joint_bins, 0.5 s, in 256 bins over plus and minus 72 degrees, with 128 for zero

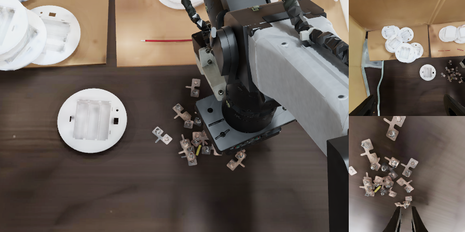R joints 14 92 51 -50 0 -10, 244 -88 38, -1 0 -100, 41 -91 0, 16. L joints 12 77 99 -83 5 12, 279 197 324, 50 2 -87, 0 -100 -3, 93. Camera -1 -1 712, 38 -1 -93, 0 -100 1

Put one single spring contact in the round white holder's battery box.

127 131 125 133 128 120 44 128 128 128 128 128 128 255
